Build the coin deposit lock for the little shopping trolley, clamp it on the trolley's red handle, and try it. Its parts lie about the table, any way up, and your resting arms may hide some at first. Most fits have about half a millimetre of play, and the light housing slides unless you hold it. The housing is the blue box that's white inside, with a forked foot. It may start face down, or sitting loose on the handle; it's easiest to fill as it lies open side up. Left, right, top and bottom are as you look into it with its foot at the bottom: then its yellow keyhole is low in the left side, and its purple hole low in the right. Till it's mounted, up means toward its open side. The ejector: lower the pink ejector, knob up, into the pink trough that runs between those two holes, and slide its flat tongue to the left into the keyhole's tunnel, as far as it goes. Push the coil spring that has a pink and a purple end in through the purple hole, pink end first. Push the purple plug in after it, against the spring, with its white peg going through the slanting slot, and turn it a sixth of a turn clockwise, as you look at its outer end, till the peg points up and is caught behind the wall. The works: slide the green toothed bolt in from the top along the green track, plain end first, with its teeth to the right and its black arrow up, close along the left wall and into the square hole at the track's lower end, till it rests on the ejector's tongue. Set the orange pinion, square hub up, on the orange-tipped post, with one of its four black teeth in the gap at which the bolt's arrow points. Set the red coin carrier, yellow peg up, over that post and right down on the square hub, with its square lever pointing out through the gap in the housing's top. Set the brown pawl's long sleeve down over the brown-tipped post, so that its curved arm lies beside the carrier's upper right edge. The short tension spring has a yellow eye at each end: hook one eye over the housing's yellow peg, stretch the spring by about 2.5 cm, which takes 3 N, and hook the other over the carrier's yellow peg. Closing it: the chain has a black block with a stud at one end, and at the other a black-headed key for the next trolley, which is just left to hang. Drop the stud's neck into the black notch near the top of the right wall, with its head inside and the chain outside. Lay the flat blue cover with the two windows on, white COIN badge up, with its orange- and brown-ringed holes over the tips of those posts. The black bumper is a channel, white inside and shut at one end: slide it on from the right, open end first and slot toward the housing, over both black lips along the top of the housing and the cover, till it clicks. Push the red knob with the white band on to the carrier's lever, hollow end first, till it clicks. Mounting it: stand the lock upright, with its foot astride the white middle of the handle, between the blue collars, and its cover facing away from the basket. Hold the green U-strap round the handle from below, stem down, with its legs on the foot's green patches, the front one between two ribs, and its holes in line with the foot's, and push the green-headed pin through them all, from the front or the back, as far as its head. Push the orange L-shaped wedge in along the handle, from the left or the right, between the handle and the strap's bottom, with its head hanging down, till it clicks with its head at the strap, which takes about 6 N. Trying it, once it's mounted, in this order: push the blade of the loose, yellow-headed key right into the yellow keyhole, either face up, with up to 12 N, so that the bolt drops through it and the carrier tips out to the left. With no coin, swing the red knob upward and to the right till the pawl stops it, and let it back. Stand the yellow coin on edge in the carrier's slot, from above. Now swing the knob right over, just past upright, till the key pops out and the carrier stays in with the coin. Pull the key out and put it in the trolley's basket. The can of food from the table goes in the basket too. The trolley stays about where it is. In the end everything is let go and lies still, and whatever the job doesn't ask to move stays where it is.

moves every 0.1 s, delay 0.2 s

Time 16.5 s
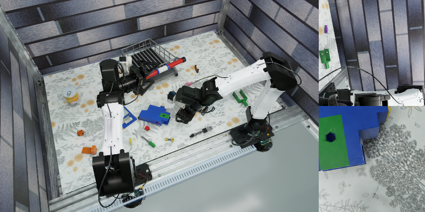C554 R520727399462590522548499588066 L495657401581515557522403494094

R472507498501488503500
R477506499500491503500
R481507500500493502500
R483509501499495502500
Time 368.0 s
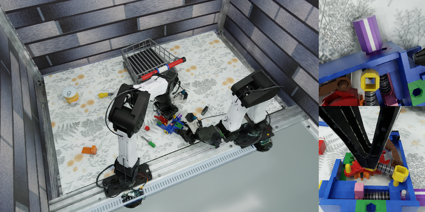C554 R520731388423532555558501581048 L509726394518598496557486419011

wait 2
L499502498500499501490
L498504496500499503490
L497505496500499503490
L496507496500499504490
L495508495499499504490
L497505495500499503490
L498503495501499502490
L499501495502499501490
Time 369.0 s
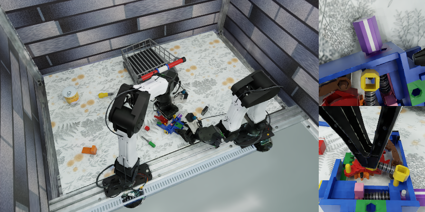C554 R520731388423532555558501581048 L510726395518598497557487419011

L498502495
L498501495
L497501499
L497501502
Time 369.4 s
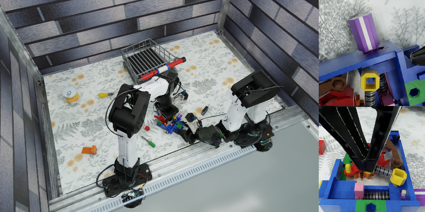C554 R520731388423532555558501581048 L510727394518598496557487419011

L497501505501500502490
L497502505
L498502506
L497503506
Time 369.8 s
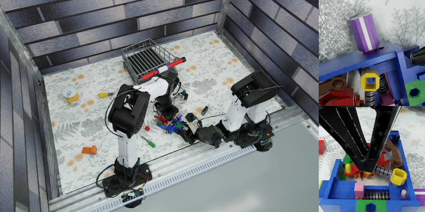C554 R520731388423532555558501581048 L510726394518598497557487419011

L496502502501500502490
L494502498502499501490
L493502497
L493502496
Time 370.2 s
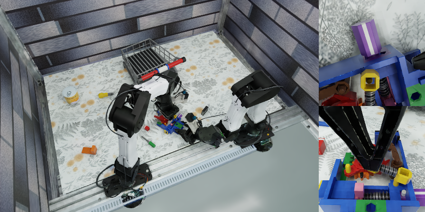C554 R520731388423532555558501581048 L510726395518598497557487419011

L494502495
L495505496500499502490
L495507497499499503490
L496506499499499503490
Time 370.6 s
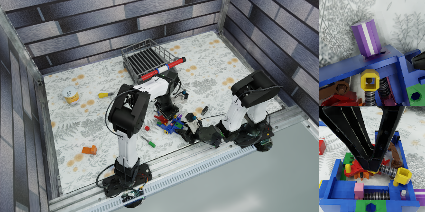C554 R520731388423532555558501581048 L510727395518598498557488419011

L498505501
L497505499499499502490
L496504498498499501490
L496504498
L497504497
L497504498
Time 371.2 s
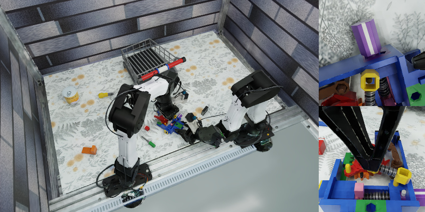C554 R520731388423532555558501581048 L510726395518598497557487419011

L497504498
L497504498
L497504498
L497504498
L497504498
L497504498
L497504498
L497504498
L497504498
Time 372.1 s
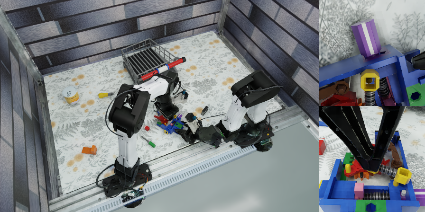C554 R520731388423532555558501581048 L510727395519598497557486419011

L497504498
L497504498
L498500498
L499497498
L498497498
L497498497
L498498497
L498498498
L498498498
L498498497
L498498498
L498498498
L498498498
L498498498
L498498498
L499498499
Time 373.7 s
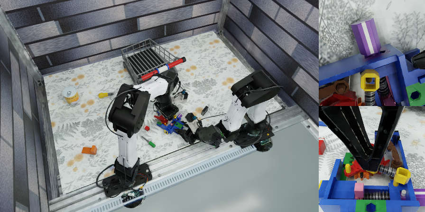C554 R520731388423532555558501581048 L510726394519598496558486419011

L501498501
L502498501
L502498501
L502498501
L502498501
L501498501
L501498501
L501498501
L501498502
L501498502
L501498501
L501499501
L501499502
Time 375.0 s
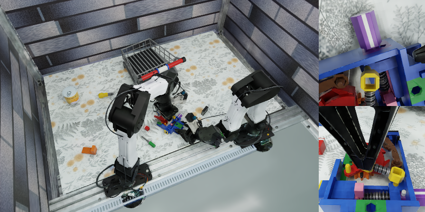C554 R520731388423532555558501581048 L509727394517598495558486420011

L501499502
L501499502
L500501500500500500490
L500503498
L500503498
L499503498
L499504498
L501505498
L504506499499500500490
L506507501
L506507501
L508507502
L509507504
L505507502
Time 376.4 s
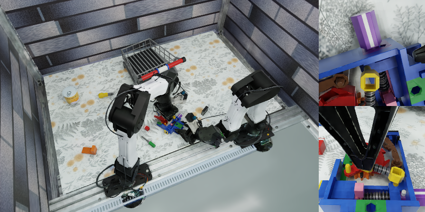C554 R520731388423532555558501581048 L509727394517598495558486420011

L502505499500501499490
L499503497
L499504497
L498503497
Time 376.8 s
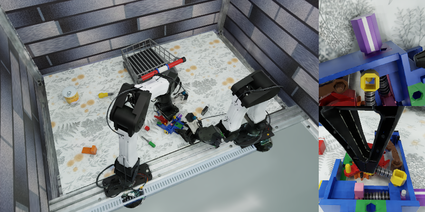C554 R520731388423532555558501581048 L509727394516599495559486420011

L497503496
L499503498
L500504501
L501504502
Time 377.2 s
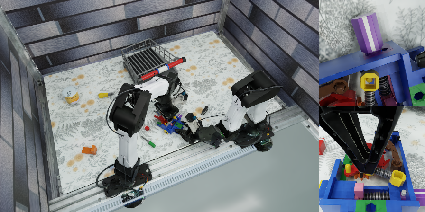C554 R520731388423532555558501581048 L509728394516599496558487420011

L501504503
L502504504
L501505501
L500505498
L500505497
L501505497
L501504496
L501502498
L500499500
L500498501500500499490
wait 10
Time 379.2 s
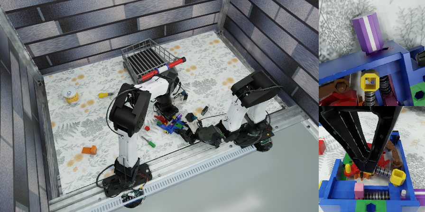C554 R520731388423532555558501581048 L509727394517599495558487420011

L503500502
L506501503
L506501503
L506504503500499500490
L505507502499499501490
L505508502
L505510502498499502490
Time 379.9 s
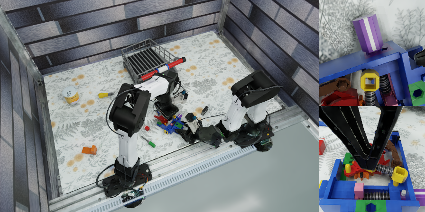C554 R520731388423532555558501581048 L509727394517599496558487420011

L502509501499500501490
L500507500
L499506500
L500506500
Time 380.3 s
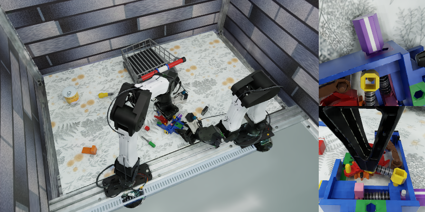C554 R520731388423532555558501581048 L509727394516599494558486420011

L500506499
L500506499
L500506499
L500506499
L500506499
L501506499
L501505500
L500504500
L500503500
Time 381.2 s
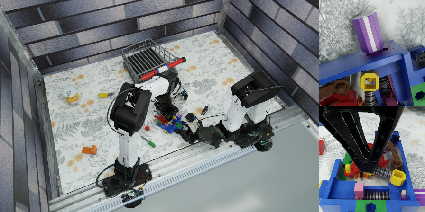C554 R520731388423532555558501581048 L509728394516599494558486420011

L499503500
L499502500
L499502500
L499502499
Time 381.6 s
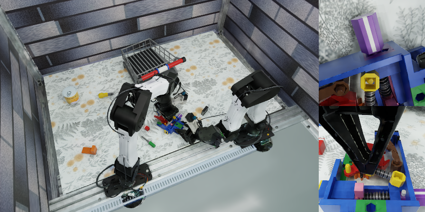C554 R520731388423532555558501581048 L509728394516598494558486420011

L499502499
L499502500
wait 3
L502501498
L503501497
L499500495496497506490
L496499493493496512490
L493497492495497513490
L490496491498500511490
L488496492502501507490
L486497493505502505490
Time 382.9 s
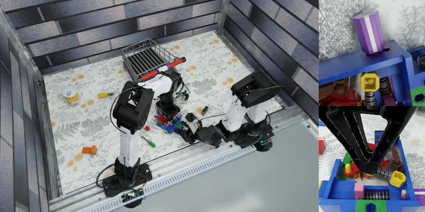C554 R520731388423532555558501581048 L510727394509599492561488421011

L484497492505501504490
L483496490504501505490
L481496488502501505490
L481496487501501506490
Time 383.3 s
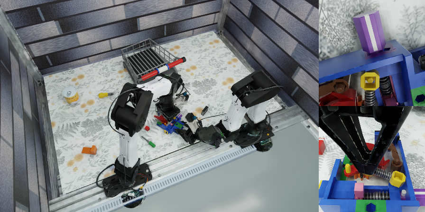C554 R520731388423532555558501581048 L509728394511599497560491421011

L482496488500501506490
L484496488499501506490
L485496489498500506490
L485495489498500506490
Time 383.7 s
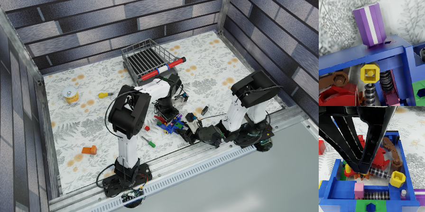C554 R520731388423532555558501581048 L508728393511599500559493420011

L485495489498500506490
L485496489498500506490
L486496489498500506490
L488496491498500505490
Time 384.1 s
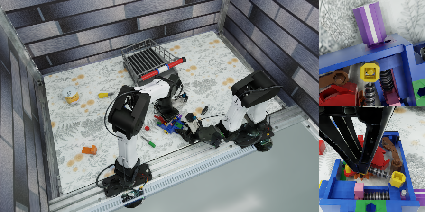C554 R520731388423532555558501581048 L508728392510599500559494420011

L492497493498500504490
L494498496498500502490
L497499497
L498500498
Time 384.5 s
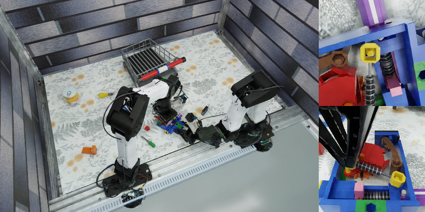C554 R520731388423532555558501581048 L505727391506600499559496420011

hold
hold
hold
L501500499498499499490
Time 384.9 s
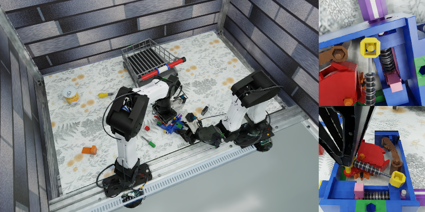C554 R520731388423532555558501581048 L505727390506600499559496419011

L503500498498499498490
L504501499499500496490
L505503501501501494490
L505504502503501492490
L506505503504501491490
L507505503505499491490
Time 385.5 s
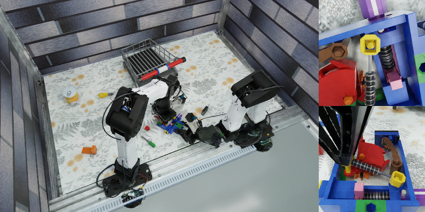C554 R520731388423532555558501581048 L504727390508600499559494419011

L509505505506498490490
L507506504506498492490
L505506503506499493490
L505506503504499495490
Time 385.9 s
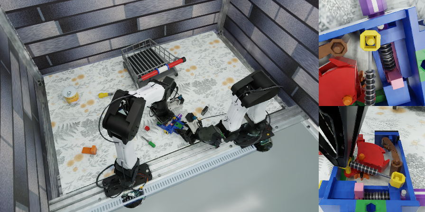C554 R520731388423532555558501581048 L504728390513599503559494419011

L505506504503499496490
L505506503501499497490
L505506503501499497490
L505506503501499497490
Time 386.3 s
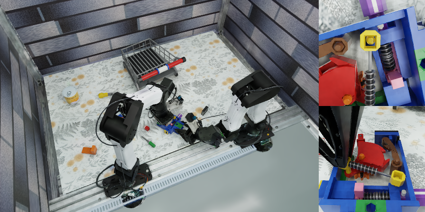C554 R520731388423532555558501581048 L504728390515599506559496419011

L505506503501499497490
L505506503501499497490
L505506504501499497490
L505505504501499497490
L506506504501500498490
L507507505500501500490
L503505501497501504490
L501504499495501507490
L497503496494501510490
L495501494494500510490
L496497496494500509490
L499494499494499507490
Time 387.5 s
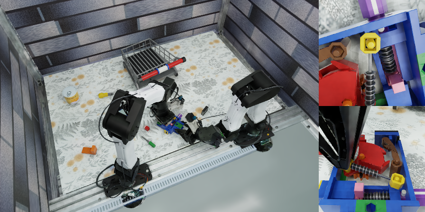C554 R520731388423532555558501581048 L504728390510599502558496419011

L499495499495499506490
L500497499497499504490
L500498500499499503490
hold
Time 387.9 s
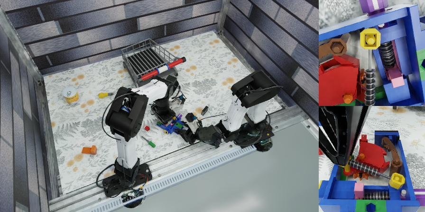C554 R520731388423532555558501581048 L503727389506600497559494419011

hold
hold
hold
hold
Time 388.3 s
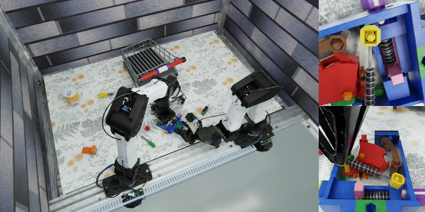C554 R520731388423532555558501581048 L503727389505600496559494420011

hold
hold
hold
hold
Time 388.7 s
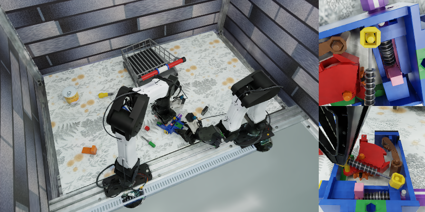C554 R520731388423532555558501581048 L503726389504600496559495420011

L500500500501501498490
L499499500501501497490
L499500501502502495490
L499502502503504493490
L500502502503503495490
L501502502502502499490
L502501502
L501501502
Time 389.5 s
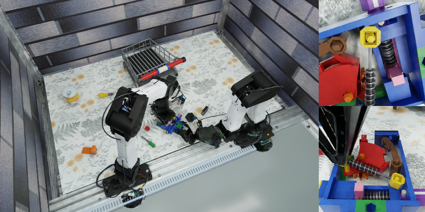C554 R520731388423532555558501581048 L503727390506600497558494419011

L501501502
L501501502
L501501502
L501501502
L501501502
L501501502
L501501502
L501501502
L501501502
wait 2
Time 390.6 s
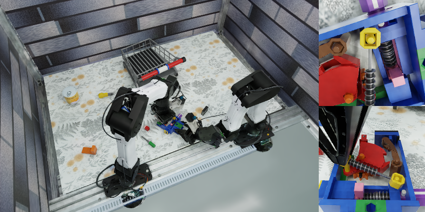C554 R520731388423532555558501581048 L503727390506600498557495418011

hold
hold
L499500503501498499490
L498500505501498499490
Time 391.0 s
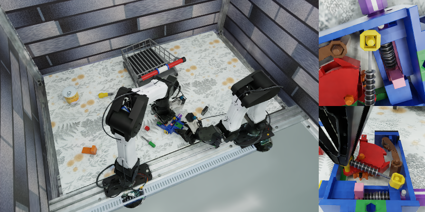C554 R520731388423532555558501581048 L503727390506600498557495418011

L500501507503497497490
L501501508504497495490
L501502507505496493490
L499501506505495493490
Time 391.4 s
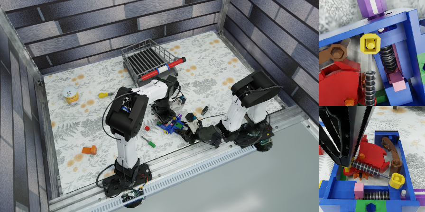C554 R520731388423532555558501581048 L505728391508600500556495417011

L497502504505494494490
L496503502504493494490
L497503500502495496490
L498503497500498498490
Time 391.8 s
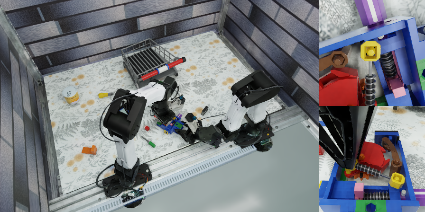C554 R520731388423532555558500582048 L505728391514599504557496418011

L498503497
L498503497
L498503497
L498503497
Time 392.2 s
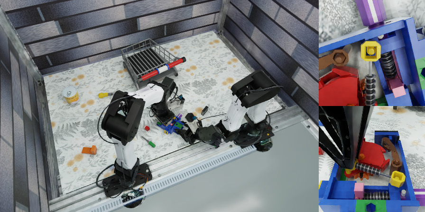C554 R520731388423532555558501581048 L505728391515599505557496418011

L498503497
L498503497
L498503497
L498503497
L498504500499498501490
L498505503499499502490
L496503500496500506490
L493501498492501511490
L493498497491501512490
L493496495491501513490
L493494494491500512490
L495493496492500510490
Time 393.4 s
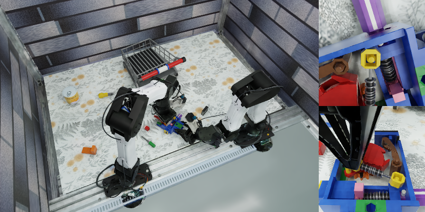C554 R520731388423532555558502581048 L506728392509600499555495417011

L494494495493500508490
L493495494495499506490
R501501499502499498490 L493495493496499505490
R501501499502499498490 L493496494497499504490
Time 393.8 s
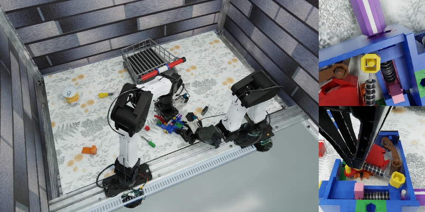C554 R520730388423532555559503581048 L506727393504600495555494417011

L493496494497499504490
L494496494497499504490
L494497495497499504490
L496498496498499503490
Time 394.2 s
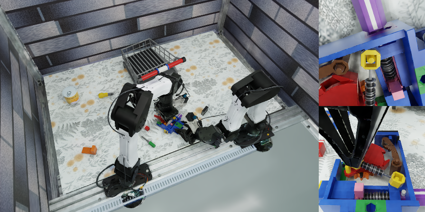C554 R520730388423532555559503581048 L506726392502600494555494417011

L497499497
L498499498
L498500498
hold
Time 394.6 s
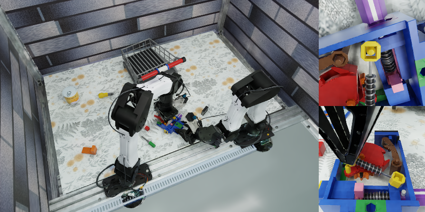C554 R520731388423532555559502581048 L505726391500600493556494418011

hold
hold
L499499499500500498490
L498499498501499497490
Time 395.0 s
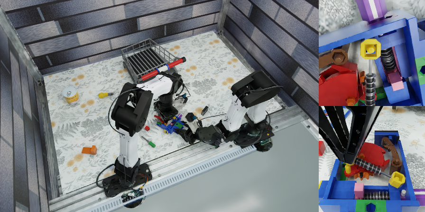C554 R520731388423532555558501581048 L505726391500600492556494418011

L497501497503496494490
L497503496506494492490
L499504498505495494490
L503504502503498497490
L505504504
L504504504
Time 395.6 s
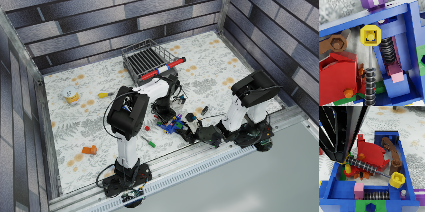C554 R520731388423532555558500581048 L503726389503600496558495419011

L505504504
L504504504
L504504504
L504503504
L504503503
L503503502
L502502502
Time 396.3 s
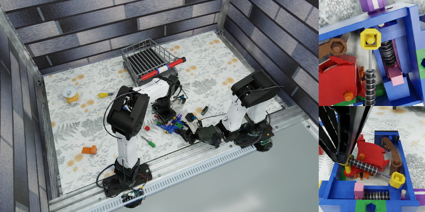C554 R520731388423532555558500581048 L504726390504600497558495419011

hold
hold
hold
hold
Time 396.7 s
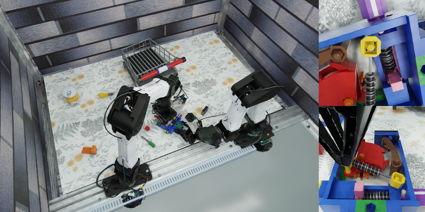C554 R520731388423532555558500581048 L505727390505600497558495419011

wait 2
L497500502501499500490
L497500505
L497501505503498498490
L498501506504498497490
